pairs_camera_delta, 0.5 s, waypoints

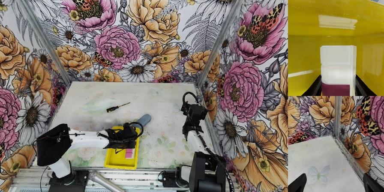R 316 57 858, 40 -48 78, 91 31 -27, 93. L -83 300 875, 29 37 88, 96 -13 -26, 53. Camera 895, 1 -64 -77

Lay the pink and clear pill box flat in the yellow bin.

R: position x=+0 y=+0 z=+0 rotation rx=+0.0 ry=+0.1 rz=-0.1 | L: position x=-4 y=-7 z=+4 rotation rx=+1.7 ry=-1.2 rz=-0.6 grip=-28
